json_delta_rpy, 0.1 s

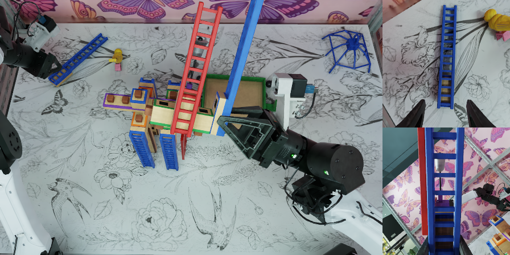R 233 -50 380, 26 89 38, 76 6 -65, 31. L 542 395 88, 41 -27 -87, -56 -83 -1, 54. Camera 3 2 866, 40 0 -92, 0 -100 0

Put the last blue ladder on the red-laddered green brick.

{"right": {"grip": 0.00}, "left": {"position": {"x": 0.4, "y": 0.1, "z": -3.3}, "rotation": {"roll": -0.2, "pitch": 0.1, "yaw": -0.1}, "grip": 0.60}}
